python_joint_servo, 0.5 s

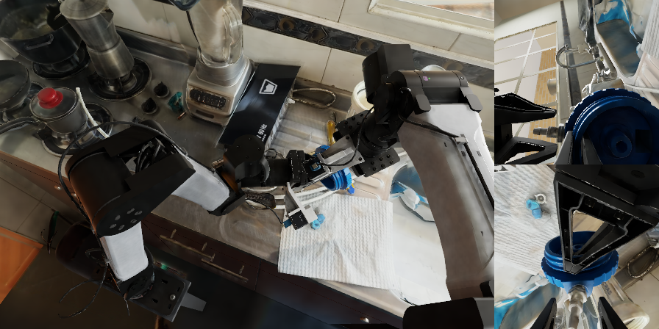R joints 23 104 104 -76 0 -115, 355 -86 210, 21 10 -97, 65 73 21, 42. L joints -30 106 35 70 34 105, 337 -63 170, 44 -90 -1, 22 12 -97, 10. Camera 14 -14 706, 44 19 -88, 38 -92 0
right.servo_j([0.408, 1.817, 1.807, -1.327, -0.004, -2.005])
right.gripper.move(0.042)
left.servo_j([-0.516, 1.853, 0.610, 1.224, 0.598, 1.825])
left.gripper.move(0.010)

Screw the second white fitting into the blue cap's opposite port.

right.servo_j([0.407, 1.793, 1.779, -1.297, -0.013, -2.004])
right.gripper.move(0.027)
left.servo_j([-0.516, 1.853, 0.610, 1.224, 0.598, 1.824])
left.gripper.move(0.000)
